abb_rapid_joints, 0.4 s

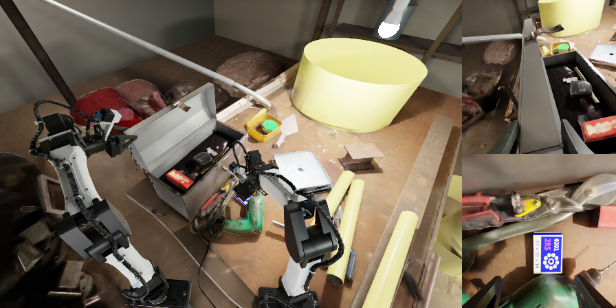R joints 19 101 74 -40 -10 -28, 376 -57 108, 30 29 -91, 76 -65 4, 73. L joints 41 101 111 -61 67 60, 397 352 386, 78 -55 -30, -61 -77 -19, 43. Camera -96 -25 846, 68 3 -74, 6 -100 1
T_ROB_R: MoveAbsJ [19.4,101.5,73.8,-39.9,-10.0,-28.4], vmax, fine, tool0;
T_ROB_R: g_MoveTo 73.1;
T_ROB_L: MoveAbsJ [40.5,100.8,111.1,-61.0,67.4,60.1], vmax, fine, tool0;
T_ROB_L: g_MoveTo 42.7;

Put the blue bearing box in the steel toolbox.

T_ROB_R: MoveAbsJ [19.1,102.9,66.1,-29.0,-6.5,-30.8], vmax, fine, tool0;
T_ROB_R: g_MoveTo 73.7;
T_ROB_L: g_MoveTo 20.0;
